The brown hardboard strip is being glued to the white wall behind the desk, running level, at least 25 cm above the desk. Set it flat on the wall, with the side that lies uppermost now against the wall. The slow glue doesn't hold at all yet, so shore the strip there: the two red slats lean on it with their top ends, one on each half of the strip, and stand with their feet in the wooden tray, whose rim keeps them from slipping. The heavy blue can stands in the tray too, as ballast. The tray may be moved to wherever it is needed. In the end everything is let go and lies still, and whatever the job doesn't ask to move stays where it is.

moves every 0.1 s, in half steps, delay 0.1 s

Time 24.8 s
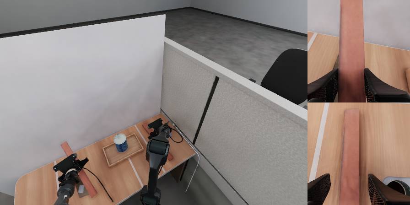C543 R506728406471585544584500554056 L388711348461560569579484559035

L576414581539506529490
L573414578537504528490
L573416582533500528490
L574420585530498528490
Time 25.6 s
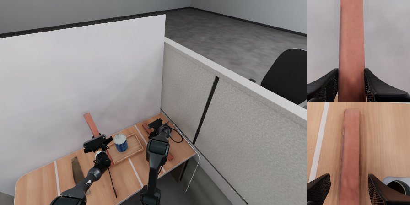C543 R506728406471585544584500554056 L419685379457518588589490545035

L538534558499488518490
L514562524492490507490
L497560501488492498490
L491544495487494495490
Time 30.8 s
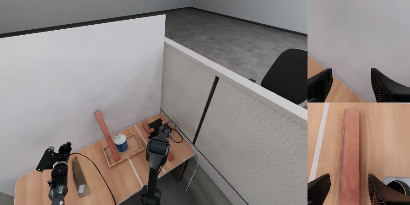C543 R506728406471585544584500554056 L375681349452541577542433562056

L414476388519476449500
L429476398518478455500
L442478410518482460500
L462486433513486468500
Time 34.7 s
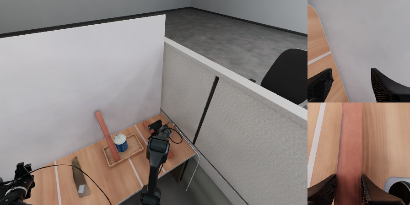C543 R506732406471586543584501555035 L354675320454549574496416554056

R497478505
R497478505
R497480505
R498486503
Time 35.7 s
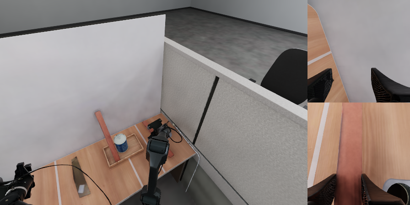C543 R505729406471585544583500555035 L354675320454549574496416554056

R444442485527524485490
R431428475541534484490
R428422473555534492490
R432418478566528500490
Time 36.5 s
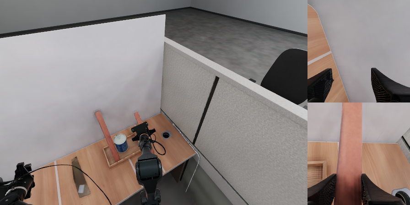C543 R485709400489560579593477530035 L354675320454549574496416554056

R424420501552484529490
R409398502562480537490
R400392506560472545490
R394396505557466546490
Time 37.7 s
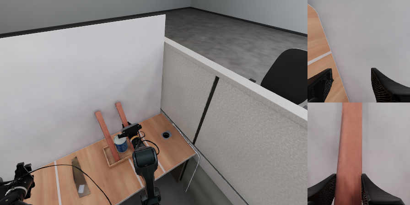C543 R455694404449507586586500551035 L354675320454549574496416554056

R502516497
R504508497
R504504497
R504502497
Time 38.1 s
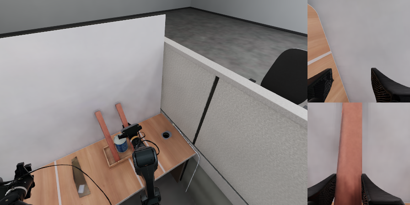C543 R455696403450511586586500550035 L354675320454549574496416554056

R502502497
R502502497
R502502497
R504502497
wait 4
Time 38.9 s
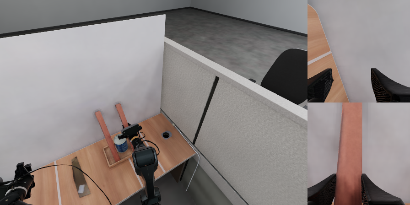C543 R455696403450510586586500551035 L354675320454549574496416554056

R500502500500500500522
R500502500500500500522
R500502500500500500518
hold
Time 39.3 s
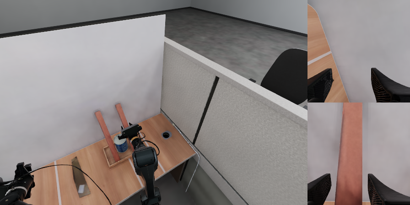C543 R455697403450511586586501551055 L354675320454549574496416554056

hold
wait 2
R511492481
R523482463
R507482430490494497500
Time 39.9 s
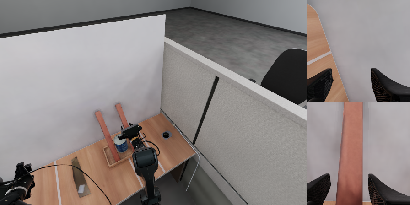C543 R456696401449510586586500551056 L354675320454549574496416554056

R485486409482486495500
R444504400469478490505
R408520398462472486505
R389526399460470482506
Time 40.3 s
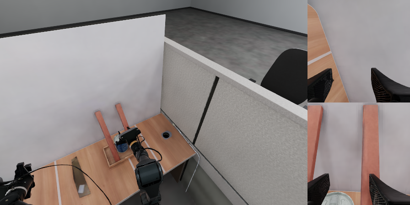C543 R451692387442518580581504558059 L354675320454549574496416554056

R387524402461472480500
R387518407464476478505
R389518408467478477500
R390526411469484473506
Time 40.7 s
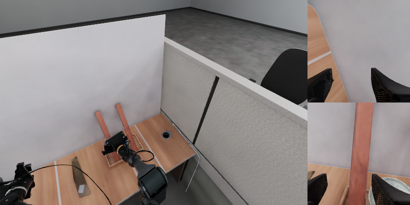C543 R431695370432540562570510570066 L354675320454549574496416554056

R390534413468490471505
R392554419473500466506
R394566423474508465500
R401576426482516467505
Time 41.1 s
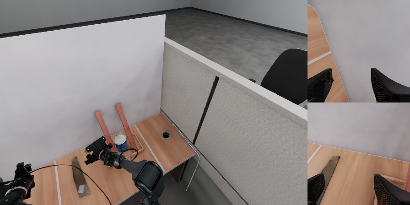C543 R411700355435559548566512574073 L354675320454549574496416554056

R406582427486518467500
R416586425491524472505
R421586424496526475500
R437580433498524483500
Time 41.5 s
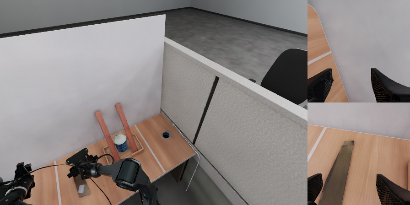C543 R394713341450573547573506568079 L354675320454549574496416554056

R452572443500520488500
R475558467502516492500
R490546485503512495500
R500534500505508496500
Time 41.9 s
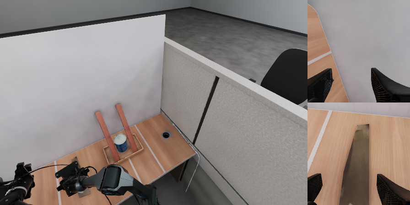C543 R385725330457576549578504562080 L354675320454549574496416554056

R502524505505506496500
R503516506505504496500
R503510506
R503504506
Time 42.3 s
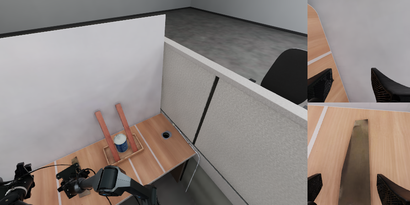C543 R385729330459576550580503560080 L354675320454549574496416554056

R504504505
R504504505
R504504505
R504502505
R503500504
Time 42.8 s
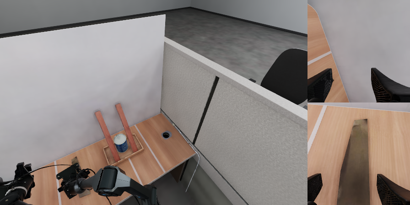C543 R385729331460576551580502560080 L354675320454549574496416554056

hold
hold
hold
hold
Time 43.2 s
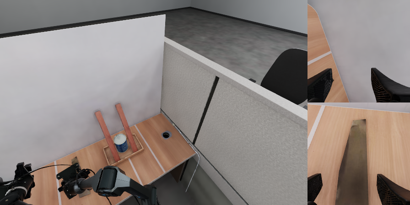C543 R385729331460576552580501560080 L354675320454549574496416554056

R500518500
R499536502
R499552502
R500560500
R501554498
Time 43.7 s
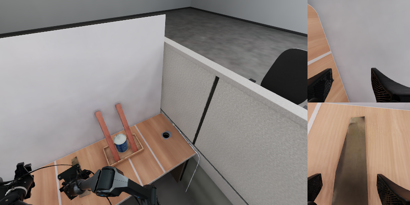C543 R385734332461575553581500559080 L354675320454549574496416554056

R503544499
R503530502
R503524499
R503518499498500499460
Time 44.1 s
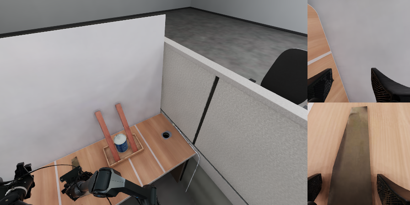C543 R385740332460575553580500560080 L354675320454549574496416554056

R504514497498500499460
R505514496497500498460
R506514497497500498460
R505512498497500498460
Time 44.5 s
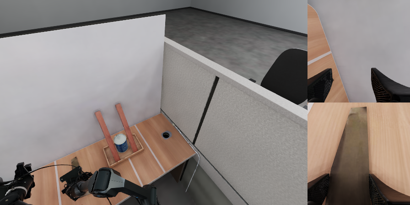C543 R385740332460575553580500560057 L354675320454549574496416554056

R506514497497500498460
R505494498
R504474497
R503446499
R499420502
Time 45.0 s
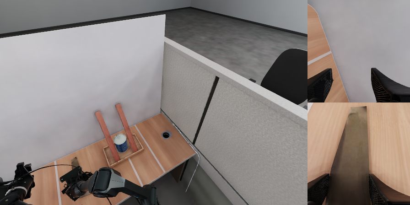C543 R385740331461576552580500560057 L354675320454549574496416554056

R497428505
R497446510
R500466512
R501474510
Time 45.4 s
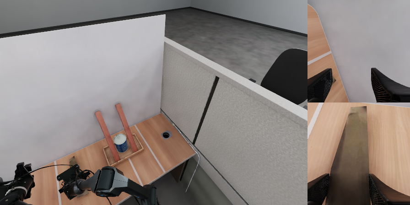C543 R385733330461577551579500561057 L354675320454549574496416554056

R499474511
R499474511
R500478509
R500486504
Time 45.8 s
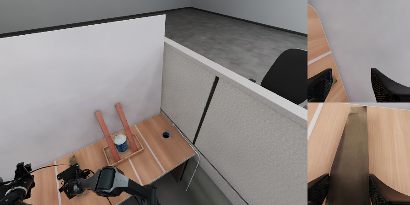C543 R385731331461576552580500560057 L354675320454549574496416554056

R499494502
hold
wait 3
R508490502491504504490
R516478504483506506490
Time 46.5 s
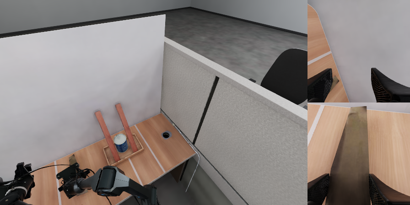C543 R385730332461576552580501560057 L354675320454549574496416554056

R532452516467514514490
R546436524454520520490
R557426534447524525490 L520502509503504495500
R563424540445528529490 L542504519504510489500
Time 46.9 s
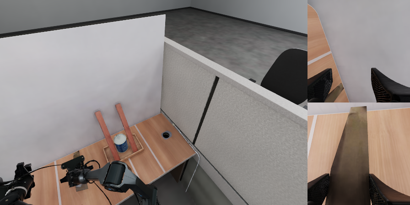C543 R391720336460581542586517549057 L354675320454549574496416554056

R563428540443528532490 L582506537510520478510
R561432539444528535490 L618508552514528471510
R556438536445526536490 L641506559515534465512
R553444532445524536490 L648504560516536463508
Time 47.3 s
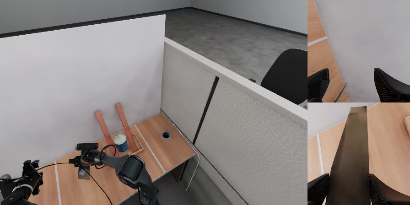C543 R402706345450583524586545522057 L365676326466550580492414550067

R548448529448522540490 L651502555514536462511
R544450527449522542490 L653500551514536459508
R542452528449522547490 L654496545512538458511
R542452531452522549490 L654494540512538458508
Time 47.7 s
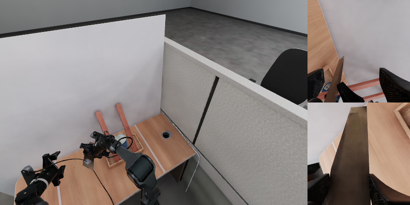C543 R410697351434575509575566492057 L388676335493547588484412545081

R544454532455520552490 L654492531510538457511
R544456532457520552490 L655490527508538457507
R541464525465516547490 L634490518506534460508
R535470515471512539490 L613490511503530465505
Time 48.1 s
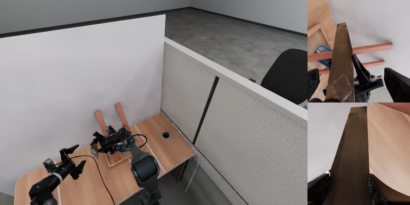C543 R419689359416555503550579465057 L411674342522540589474414545094

R526480507480508528490 L582492505503522474500
R519486504486506522490 L564494501502516480500
R513490501489504515490 L547498499499512486500
R510494499491502511490 L538502498500510488500
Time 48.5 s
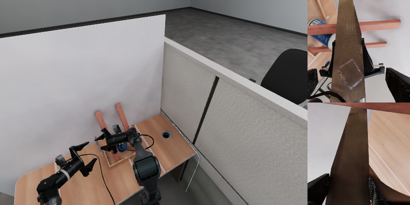C543 R423685361409541503535582454057 L423672344536534587469417546097

R504498497494500506490 L527504497498506492500
L518504496498504495500
R499504497 L514504496
R499504497 L512504495
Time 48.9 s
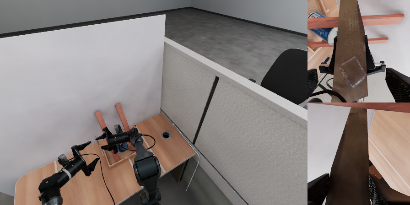C543 R424684361408539503533582453057 L426672344539533586467418547097

R499504497 L512504495
R499504497 L512504495
R501504498 L512504495
L509502496
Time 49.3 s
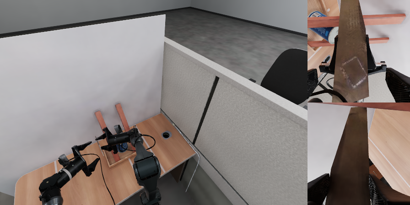C543 R424684361408538503532582452057 L427672344540534585467418547097

L505500498
hold
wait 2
L514496503501502498491
L527494508501502498491
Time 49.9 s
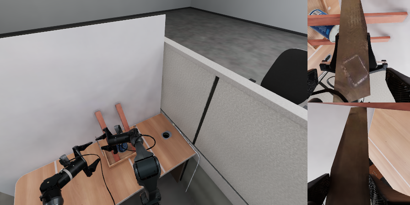C543 R424684361407538502532582452057 L428672344541533585467419548095

L529494509503502499487
L522496510502498501491
L510498510502496501492
L506498510
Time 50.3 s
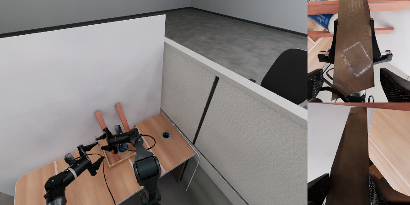C543 R424685361407538502532582452057 L434671344545532584468419548080

L498498508499496502460
L494500506499496502460
L491500504501496503460
L491500504501496503460
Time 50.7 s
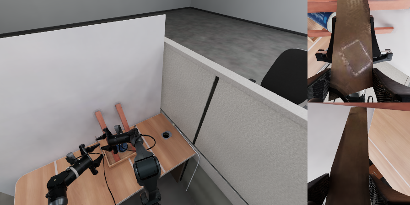C543 R424685361408538502532582452057 L435671345544531584467419548058

L491502504501496503460
L491502504501496503460
L491500504
L494500503
L495500502
L495500502
L495500502
L495500502
L495500502
hold
R500500500500500500530
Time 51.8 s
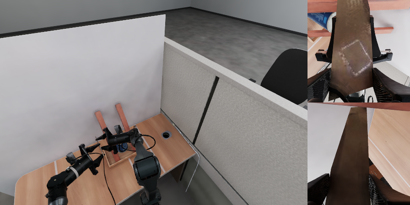C543 R424685361407538502532582452057 L435671345544532584467419548057

R500500500500500500530
R500500500500500500524
R500500500500500500505 L505500498
L509500496
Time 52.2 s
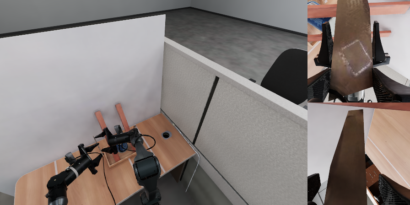C543 R424685361407538502532581452085 L434671346541532585467418547057

L509498496
L508500498
R514508519501500498500 L508500498
R530516540505500496500 L505500498
R568526550519502479500 L503498490501502507490
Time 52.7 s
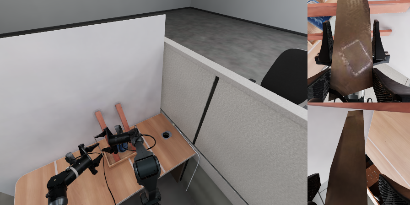C543 R425685362407538503532581451085 L434671346542532585467418547057

R599536549534504460500 L502496480502502517490
R623538539543504444500 L494502462505500544490
R633534533549504438500 L487510449504500566490
R638526536551504434500 L469530446501496583490
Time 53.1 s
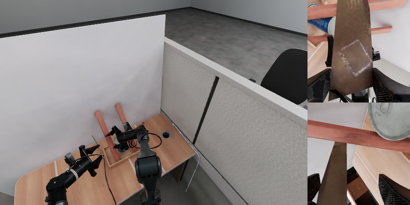C543 R441691369417555511547579461085 L435670341540535585480413546057

R641520540551506434500 L451546448499492591490
R623512539546506443500 L431558455495490596490
R606506536539504451500 L420562462494488597490
R577502530530502462500 L409562470494488597490
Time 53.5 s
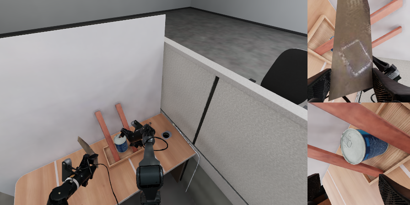C543 R461695373438574526571567477085 L429677332518551584522415547057

R558498523523502472500 L401558477494490597490
R539494520520502481500 L394548484493492599490
R531490518518502485500 L394538489493496599490
R522490514513500489500 L399526496494500600490
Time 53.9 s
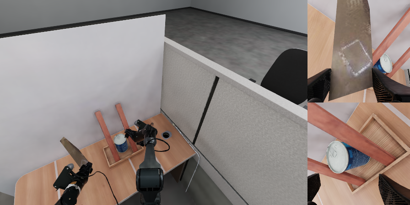C543 R469697375449580532579558481085 L415689327486558581560440553057

R515490511511500492500 L403518501493504602490
R510490510510500494500 L420508512495512598490
R509490509510500494500 L435500521496520597490
R509490509509500496500 L439494523494520597490
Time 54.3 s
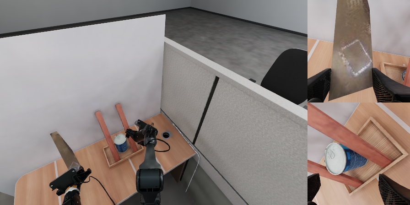C543 R470697375450580533580557482085 L401693326461547579583482552057

R509490509509500496500 L435488521493518599490
R507490508507500495500 L440480526491522598490
R505492507506502497500 L447474532490528595490
R503496504 L451468542488534592490
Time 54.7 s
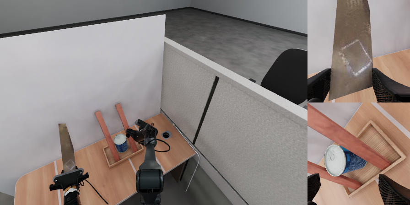C543 R471696376452580536581556484085 L390695329449531581585532542057

L454466550487538589490
L444462558483540587490
L436452565485542588490
L431456569484544585490
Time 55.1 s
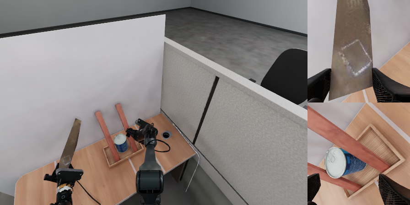C543 R472695377452580537581556485085 L380693336454519587566573519057

L432464572482546582490
L447474562482540568490
L462482552488532555490
L478488538493524537490
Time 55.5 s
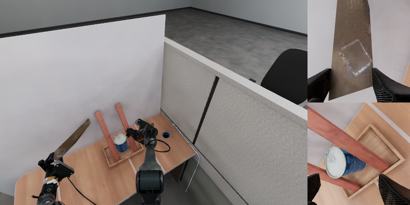C543 R472695377452580537581556484085 L368689346468514594531595497057

L486490529497518526490
L494490519500514516490
L498490515501512510490
L503490511504510505490
